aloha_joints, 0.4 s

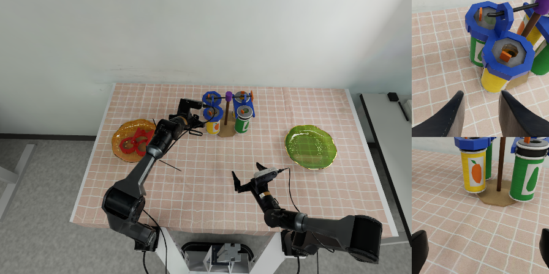R joints 68 71 -17 64 -48 -37, 243 -99 167, 87 36 -34, 38 -92 0, 101. L joints -20 92 -81 -3 35 -4, 433 121 256, 66 -27 -70, -30 -95 9, 29. Camera -91 41 1034, 49 3 -87, 3 -100 -1
[-0.347, 1.604, -1.419, -0.061, 0.618, -0.073, 0.29, 1.179, 1.244, -0.291, 1.111, -0.837, -0.641, 1.00]

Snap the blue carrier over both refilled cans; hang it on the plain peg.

[-0.155, 1.376, -1.052, -0.758, 0.426, 0.814, 0.30, 1.179, 1.244, -0.291, 1.111, -0.837, -0.641, 1.00]
